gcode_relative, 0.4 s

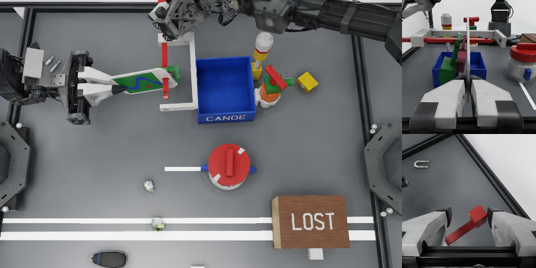R 302 77 181, 34 70 -63, 86 -50 -9, 46. L 154 159 125, 5 -100 1, -100 -5 1, 3. Camera -158 -16 821, 29 1 -96, 0 -100 -1

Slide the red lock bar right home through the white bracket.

T1 G91 G1 X-11.3 Y-0.2 Z0.0 A0.0 B0.0 C0.0 S46.1
T2 G91 G1 X0.0 Y0.0 Z0.0 A0.0 B0.0 C0.0 S0.0
